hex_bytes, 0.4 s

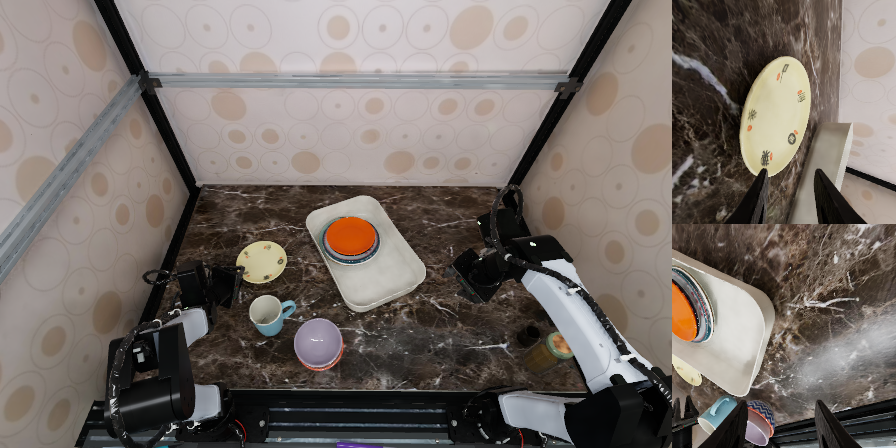R 276 686 384, -28 92 28, 63 39 -67, 50. L -263 798 475, 27 53 80, 25 -84 48, 33. Camera 874, 0 77 63, 100 0 0

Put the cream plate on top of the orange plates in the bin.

8008008008008008007457E678281586F7E47C8A5F
